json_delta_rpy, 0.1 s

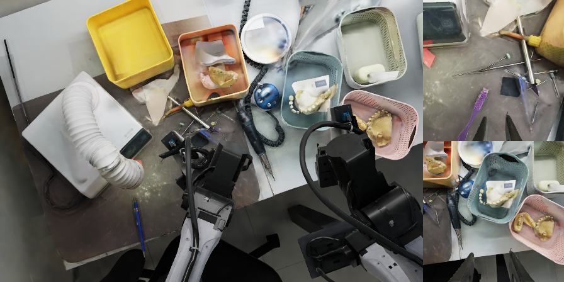R 235 -210 200, 49 -7 -87, -14 -99 0, 36. L 299 43 72, 45 8 -89, 36 -93 10, 18. Camera 270 16 1163, 5 -2 -100, -34 -94 0

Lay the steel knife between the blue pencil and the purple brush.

{"right": {"grip": 0.40}, "left": {"position": {"x": 11.4, "y": -7.8, "z": -2.0}, "rotation": {"roll": 0.6, "pitch": 0.2, "yaw": 1.7}, "grip": 0.19}}
